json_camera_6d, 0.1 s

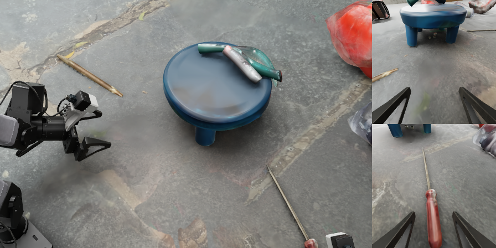R 280 283 806, -10 -28 96, 99 -16 5, 71. L -206 13 977, 84 2 55, 34 77 -54, 92. Camera 856, 0 -57 -82
{"right": {"position": [0.280, 0.283, 0.806], "rotation": [-0.137, -0.948, -0.288, 0.986, -0.159, 0.053], "gripper": 0.071}, "left": {"position": [-0.206, 0.013, 0.977], "rotation": [0.431, -0.639, -0.637, 0.339, 0.769, -0.542], "gripper": 0.092}}

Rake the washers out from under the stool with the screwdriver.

{"right": {"position": [0.282, 0.287, 0.814], "rotation": [-0.110, -0.938, -0.329, 0.988, -0.138, 0.065], "gripper": 0.060}, "left": {"position": [-0.206, 0.013, 0.977], "rotation": [0.431, -0.639, -0.637, 0.339, 0.769, -0.542], "gripper": 0.092}}
